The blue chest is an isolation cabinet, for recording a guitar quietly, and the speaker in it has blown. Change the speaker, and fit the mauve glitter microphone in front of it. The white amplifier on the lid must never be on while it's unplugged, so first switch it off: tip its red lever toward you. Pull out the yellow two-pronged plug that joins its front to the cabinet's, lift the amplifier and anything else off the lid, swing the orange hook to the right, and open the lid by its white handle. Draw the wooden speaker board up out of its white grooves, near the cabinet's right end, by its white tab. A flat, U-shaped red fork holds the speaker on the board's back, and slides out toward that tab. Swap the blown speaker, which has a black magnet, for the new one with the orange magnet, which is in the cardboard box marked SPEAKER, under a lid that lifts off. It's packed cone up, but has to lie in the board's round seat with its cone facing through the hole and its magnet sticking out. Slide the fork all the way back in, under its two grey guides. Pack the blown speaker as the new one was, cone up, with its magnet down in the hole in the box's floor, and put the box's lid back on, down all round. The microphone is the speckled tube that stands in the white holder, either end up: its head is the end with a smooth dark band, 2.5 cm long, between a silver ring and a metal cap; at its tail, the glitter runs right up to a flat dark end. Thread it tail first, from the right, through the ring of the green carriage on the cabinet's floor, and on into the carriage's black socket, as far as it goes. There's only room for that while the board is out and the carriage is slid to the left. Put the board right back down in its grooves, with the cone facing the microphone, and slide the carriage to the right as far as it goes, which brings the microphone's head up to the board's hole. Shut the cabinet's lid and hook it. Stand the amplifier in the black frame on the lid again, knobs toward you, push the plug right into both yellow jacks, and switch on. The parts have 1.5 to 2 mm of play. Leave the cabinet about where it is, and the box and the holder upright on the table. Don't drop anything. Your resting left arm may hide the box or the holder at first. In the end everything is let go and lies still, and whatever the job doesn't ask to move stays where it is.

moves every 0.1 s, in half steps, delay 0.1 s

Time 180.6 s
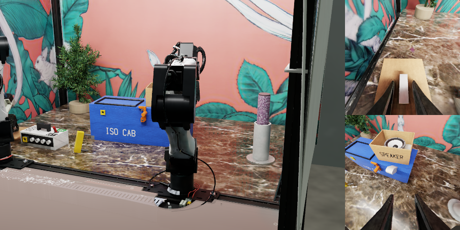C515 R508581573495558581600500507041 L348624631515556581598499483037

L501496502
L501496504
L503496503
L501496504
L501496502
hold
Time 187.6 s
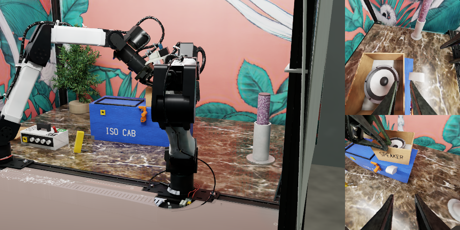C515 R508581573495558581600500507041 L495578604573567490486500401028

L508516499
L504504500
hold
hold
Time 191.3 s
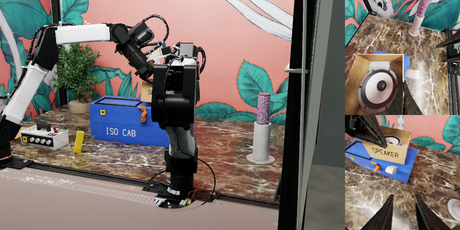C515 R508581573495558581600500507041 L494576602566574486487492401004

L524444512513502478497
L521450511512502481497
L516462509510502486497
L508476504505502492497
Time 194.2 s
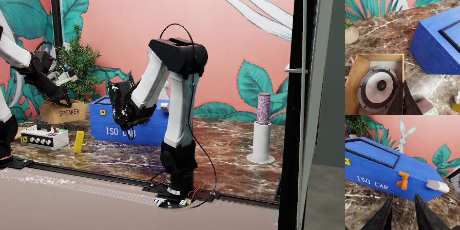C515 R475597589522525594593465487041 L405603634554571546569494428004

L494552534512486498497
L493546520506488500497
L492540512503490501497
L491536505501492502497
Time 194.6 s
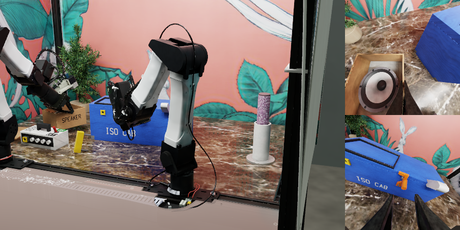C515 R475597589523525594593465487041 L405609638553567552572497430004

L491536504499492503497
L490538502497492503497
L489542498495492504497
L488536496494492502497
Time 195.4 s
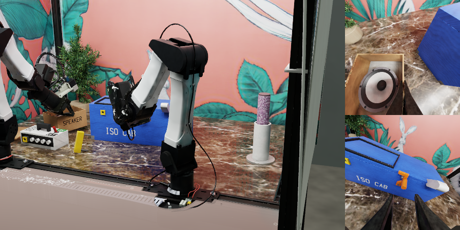C515 R476597589523525594593465487041 L405612639554565554572499431004

L488528492493494505497
L488526492493494503497
L492516495494494502497
L497510497
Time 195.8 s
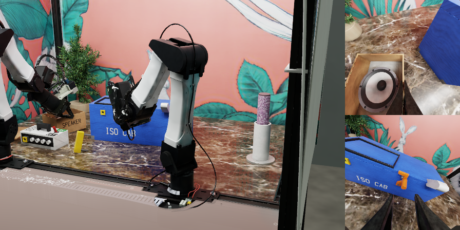C515 R476597589523525594593465487041 L405614639552566555573498432004

L496510495
L496510495
L498510494
L500510494
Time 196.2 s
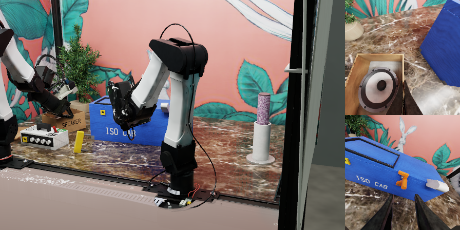C515 R476597589523525594593465487041 L404614639551566555574499433004

L500508494
L500508494
L499508492
L500508494
L500508494
L500508494
L500506494
L500506494
L500506494
L500506494
L500506494
L500506494
L500506494496500500521
L500506494496500500521
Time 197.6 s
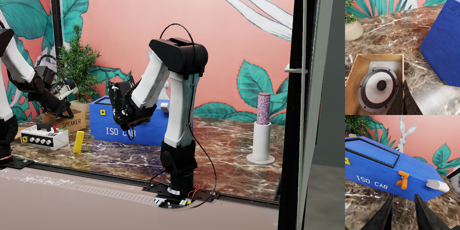C515 R476597589523525594593465487041 L404614639551566555574498433008

L499502496498502501515
hold
L497498503
L498496505
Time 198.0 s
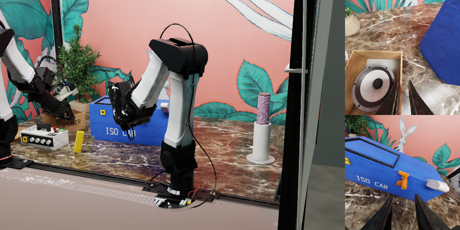C515 R476597589523525594593465487041 L404615637551568553574496433023

L498496505
L498496505
L500496504
L500496504
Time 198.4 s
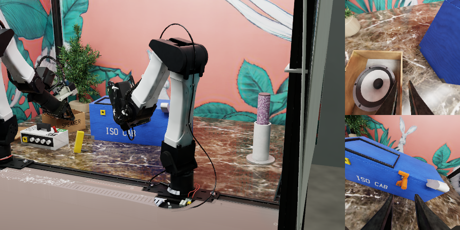C515 R476597589523525594593465487041 L404615638551568553574497433023

L500496504
L500496504
L500496504
L500496504
L500496504
L500496504
L500496504
L500496504
L500496504
L500496504
L501496504
L500496504
L500496504
L500496504
L501496504
L501496502
L499498503
L501498502
hold
L488466490
L476432477
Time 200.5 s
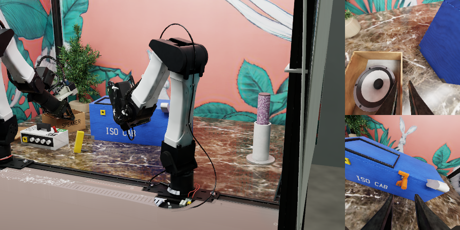C515 R476597589523525594593465487041 L404615638551567553574497432023

L474422476479482495512
L479434472455468489512
L489478466420446485523
L486516456396426486517
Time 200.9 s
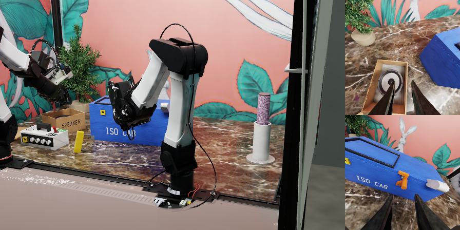C515 R476597589523525594593465487041 L401598641549565558580493440038

L486532452385410490526
L485534448385400494518
L480530448390392503526
L474526448395386512518
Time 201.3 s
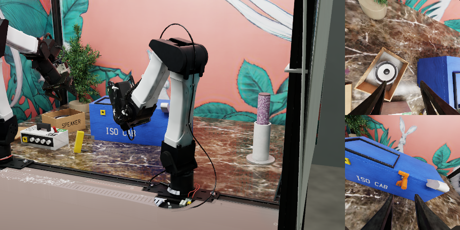C515 R476597589523525594593465487041 L401595643533586539594467493076

L464524467403378520516
L455522483410374527507
L451542489426392530500
L451564482438412530500
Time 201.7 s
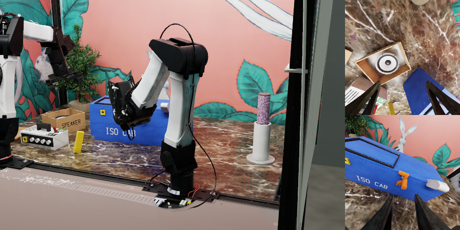C515 R476597589523525594593465487041 L400595651514597518582478554091

L455558459452442525500
L466536455466466517500
L477512455477482513500
L485504459482490509500
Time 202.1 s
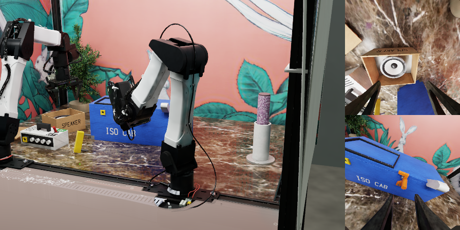C515 R476597589523525594593465487041 L396602651505600506568492573091

L488504462484494508500
L488504464484496508500
L489504466486498508500
L494504472489500504500
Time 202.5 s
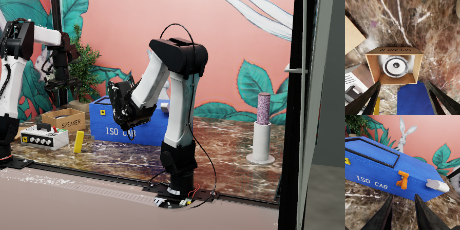C515 R476597589523525594593465487041 L395602649503600504566495575091

L497502482493502503500
L500502487
L500502494
hold
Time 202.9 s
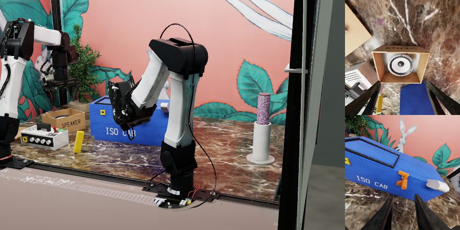C515 R476597589523525594593465487041 L394602647501600500566499575091

hold
hold
R504502516
R506504528
R505504530
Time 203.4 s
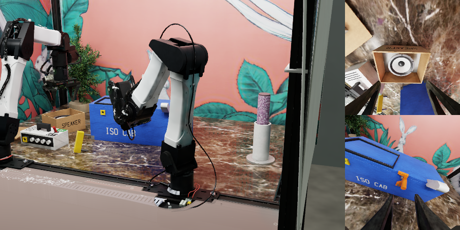C515 R476597589523525594593466486041 L394602647501600500566499575091

R496506529
R493504526
R495504526
R494504519
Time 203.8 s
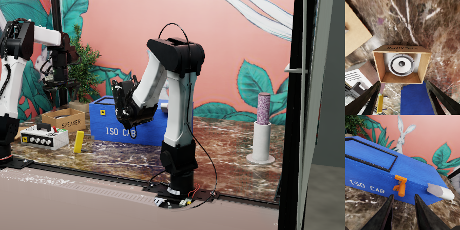C515 R478597594524525594593466485041 L394603646501600500566500575091

R494506517
R494508519
R496508523
R495508521
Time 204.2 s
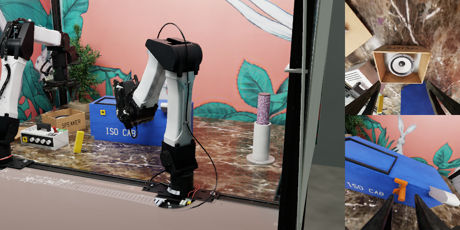C515 R478598596524525594593466486041 L394603646501600500566500575091

R492504514
R493504509
R493504505
R495504504
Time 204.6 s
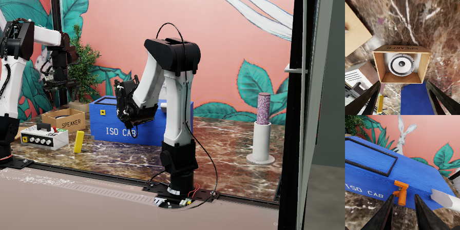C515 R478598597523525594593467486041 L394603646501600500566500575091

R495506504
R495506504
R495506504
R497502503
hold
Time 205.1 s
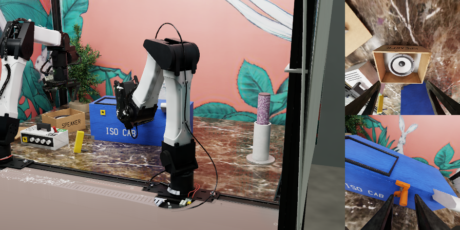C515 R478599598523525594593466487041 L394603646501600500566500575091

hold
hold
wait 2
R500500500500500500495
R500500500500500500495
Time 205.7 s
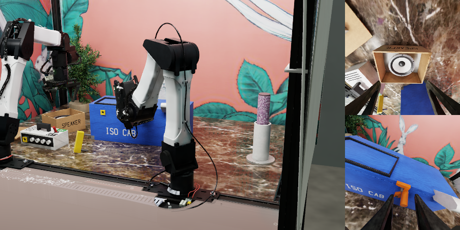C515 R478598598522525594593466487039 L394603646501600500566500575091

R500500500500500500494
R500500500500500500494
R500500500500500500494
R500500500500500500494
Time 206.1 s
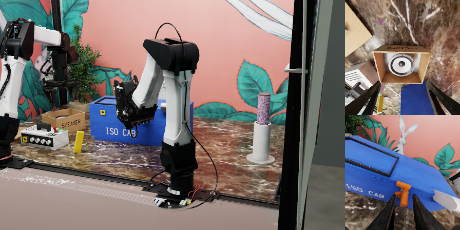C515 R478598598522525594593466487031 L394603646501600500566500575091

R500500500500500500494
R500500500500500500494
R500500500500500500494
R500500500500500500494
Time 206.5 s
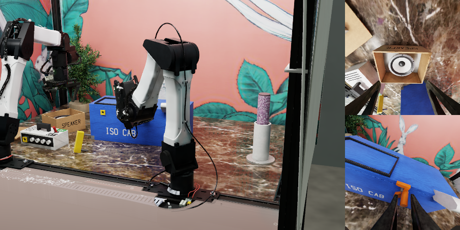C515 R478598598522525594593466487023 L394603646501600500566500575091

R500500500500500500494
R500500500500500500494
R500500500500500500494
R500500500500500500494
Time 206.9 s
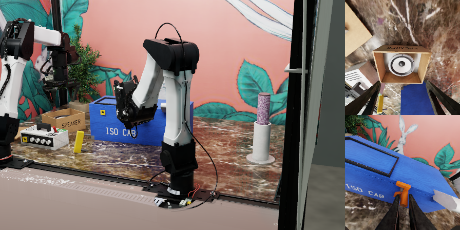C515 R478598598523525594593466487017 L394603646501600500566500575091

R500502500500500500495
R500500500500500500495
R500500500500500500507
hold
hold
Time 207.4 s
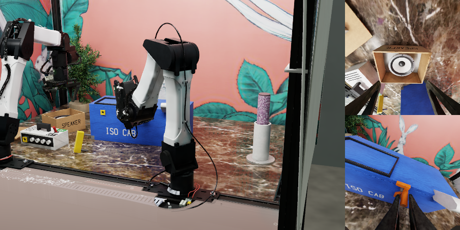C515 R478598598523525594593466487017 L394603646501600500566500575091

hold
R507506497508508531500
R514510497516516565500
R519516495523524594500
R523522493526528610500
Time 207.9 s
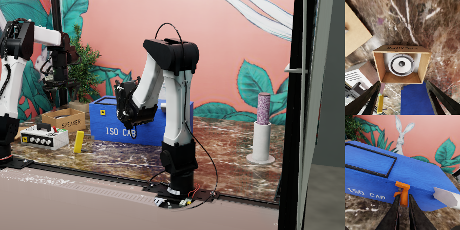C515 R478599598523525594596480482016 L394603646501600500566500575091

R521526492527530616500
R519530493527530618500
R518526491518522587507
R517522489510516554500
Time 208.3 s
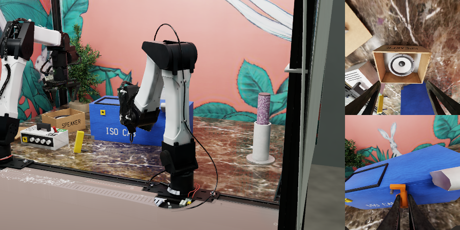C515 R480601598521524595589534471014 L394603646501600500566500575091

R515518488502510527500
R513516489499508513500
R513516489498506507500
R513514489497506503500
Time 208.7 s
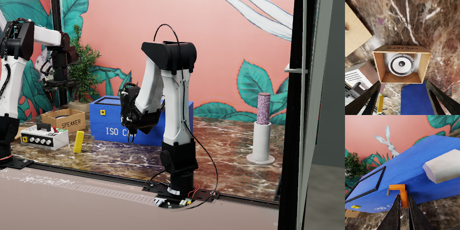C515 R480601598520524595582549470014 L394603646501600500566500575091

R513514489
R512514491497504499500
R512512491496504495500
R512512491496504495500
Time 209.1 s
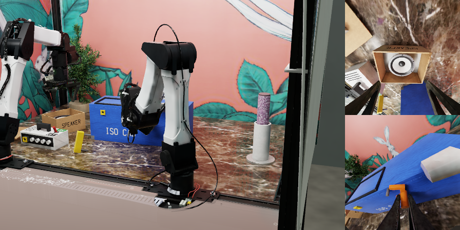C515 R480602598520524595579553470015 L394603646501600500566500575091

R512512491495504493500
R511512489495504493500
R512512491495504493522
R512512491495504493522
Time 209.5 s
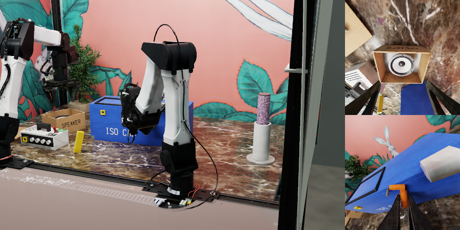C515 R481602598520524595579553470019 L394603646501600500566500575091

R508510493495502491513
R501504497498500494500
hold
hold
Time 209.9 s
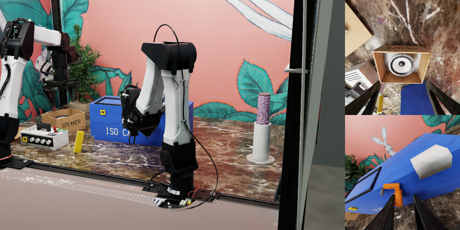C515 R482603597523525594579552467035 L394603646501600500566500575091

hold
hold
hold
hold
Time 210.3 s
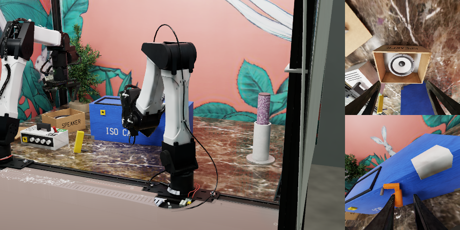C515 R482603597523525594580551467035 L394603646501600500566500575091

R492492473
R486486445
R495478423493494492508
R510468419488490485508
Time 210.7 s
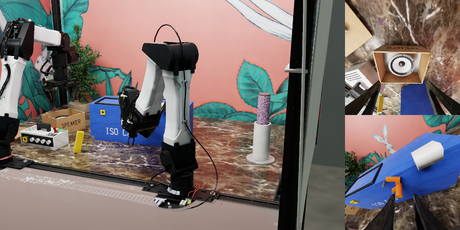C515 R480602590520526594582548469039 L394603646501600500566500575091

R533464428479486472515
R542472431469480458511
R544478451459480447506
R540482470451478444500
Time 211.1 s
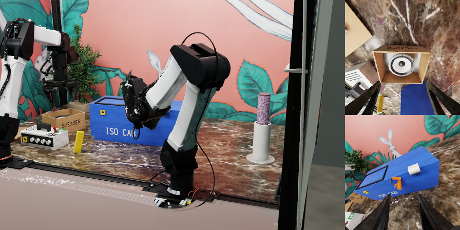C515 R486592580517529594589537473053 L394603646501600500566500575091

R537470495447482445500
R534456504447482450500
R529474519455484461500
R526498531463484471500
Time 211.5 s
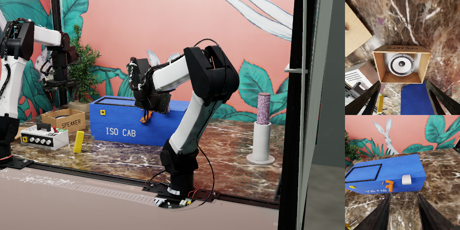C515 R492583583523542588595510471053 L394603646501600500566500575091

R511522519472486483500
R496512508485488493500
R486490503496490501500
R487478505501492504500
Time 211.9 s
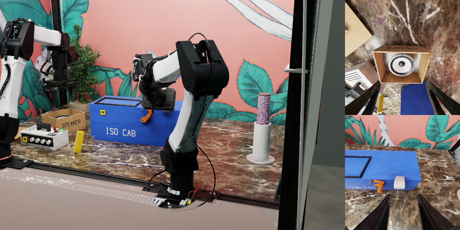C515 R496588584525552582596496473053 L394603646501600500566500575091

R488476507504494505500
R488476507505496507500
R491480505505496507500
R494488502
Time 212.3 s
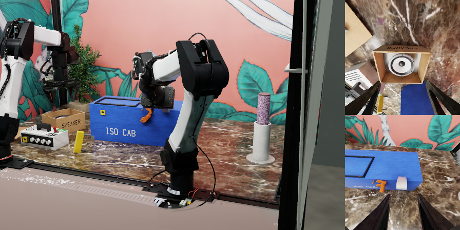C515 R495587585523552583597497475053 L394603646501600500566500575091

R498492501
R498494501
R500496500
hold
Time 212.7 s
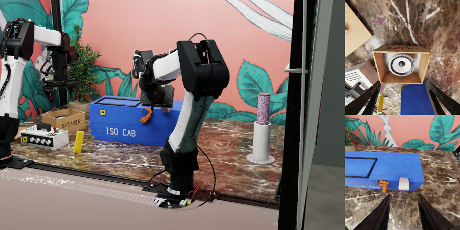C515 R494586585521551583597499476053 L394603646501600500566500575091

hold
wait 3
R503510514
R505516524
R504520528
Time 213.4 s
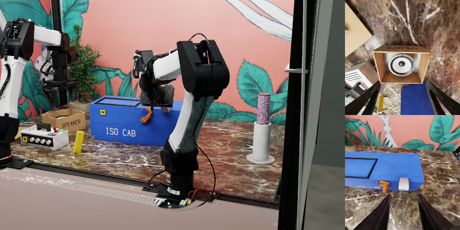C515 R494586586521551583597499476053 L394603646501600500566500575091

R502520529
R502516527
R501516525
R500514517
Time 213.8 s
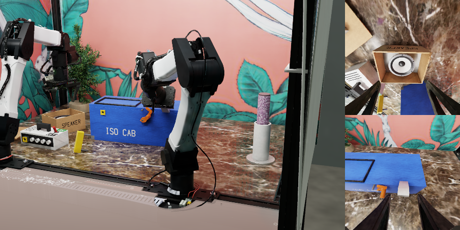C515 R495588590521552583597499475053 L394603646501600500566500575091

R499514515
R502516516
R504520518
R504522518
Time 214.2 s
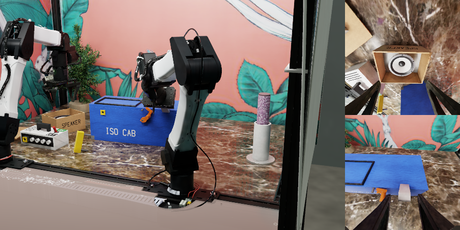C515 R495588592521551583597500476053 L394603646501600500566500575091

R502518512
R501514508
R500514504
R501514502
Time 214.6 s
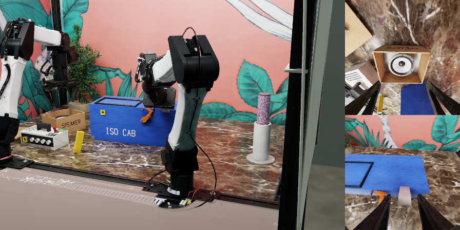C515 R496589593521551584597500476053 L394603646501600500566500575091

R501516502
R501516502
R503516501
R502512499
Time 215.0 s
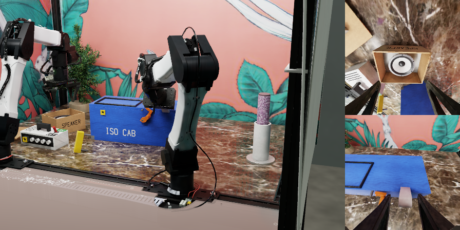C515 R495590594521551584597500476053 L394603646501600500566500575091

R502506499
hold
hold
R499502498499500498495
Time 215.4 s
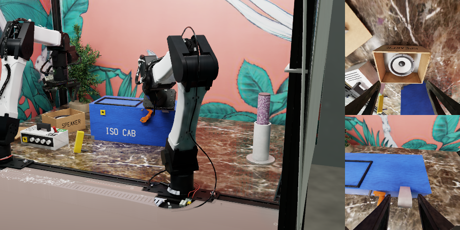C515 R496590594521551584597499476053 L394603646501600500566500575091

R499502498499502498495
R500502500500502500494
R502500499500502500494
R502498499500502500494
